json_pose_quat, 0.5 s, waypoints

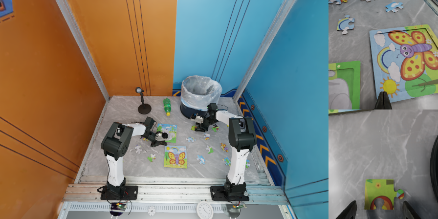R 428 -187 25, 14 52 -84, 96 -28 -1, 55. L 282 49 36, -19 -79 -59, -97 23 1, 0. Camera -122 48 897, 64 1 -77, 1 -100 -1
{"right": {"position": [0.428, -0.187, 0.025], "rotation": [0.172, -0.767, -0.576, -0.224], "gripper": 0.055}, "left": {"position": [0.282, 0.049, 0.036], "rotation": [0.358, 0.555, -0.697, 0.279], "gripper": 0.000}}

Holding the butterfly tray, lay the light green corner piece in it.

{"right": {"position": [0.426, -0.187, 0.012], "rotation": [0.171, -0.767, -0.576, -0.224], "gripper": 0.054}, "left": {"position": [0.282, 0.050, 0.017], "rotation": [0.356, 0.556, -0.697, 0.280]}}
